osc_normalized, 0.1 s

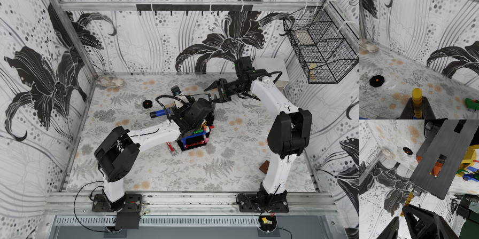R 412 -83 217, 8 83 -55, -85 -24 -48, 50. L 403 47 227, 93 29 -22, 35 -90 28, 9. Camera -125 39 903, 52 1 -86, 0 -100 -1

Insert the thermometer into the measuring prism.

[0.000, 0.000, 0.000, 0.000, 0.000, 0.000, -0.10, 0.001, 0.001, 0.002, 0.000, 0.000, 0.000, 1.00]
